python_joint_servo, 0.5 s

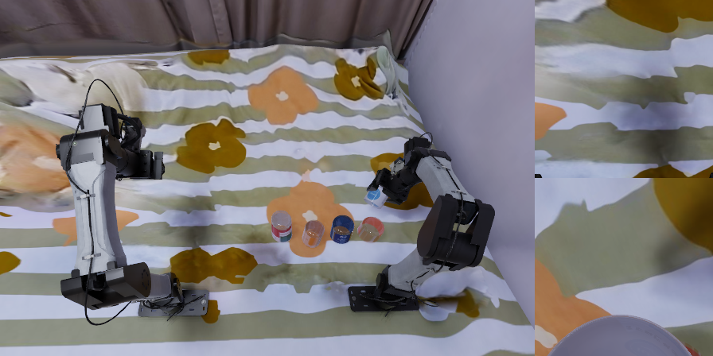R joints -14 92 68 -60 -18 16, 307 -336 98, 18 27 -95, -47 -82 -32, 59. L joints 12 78 100 -85 6 12, 276 352 298, 45 -1 -89, -1 -100 1, 92. Camera -156 39 899, 55 -1 -83, -2 -100 0
right.servo_j([-0.246, 1.603, 1.192, -1.047, -0.315, 0.285])
right.gripper.move(0.059)
left.servo_j([0.216, 1.370, 1.746, -1.492, 0.111, 0.203])
left.gripper.move(0.092)

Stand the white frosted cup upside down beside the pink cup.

right.servo_j([-0.770, 1.270, 0.785, -0.795, -0.723, -0.723])
right.gripper.move(0.055)
